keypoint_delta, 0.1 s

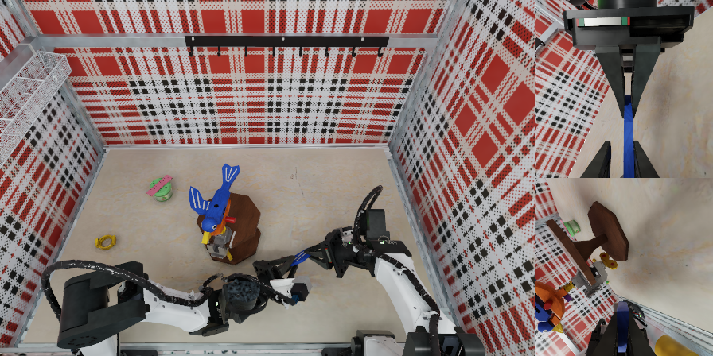R 114 742 360, -77 56 29, 34 75 -56, 7. L 67 732 329, 72 15 68, 35 77 -54, 19. Camera 876, 0 77 64, 100 -1 0

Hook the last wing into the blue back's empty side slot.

R500499499502504496497493504 L490501489502504497499498502
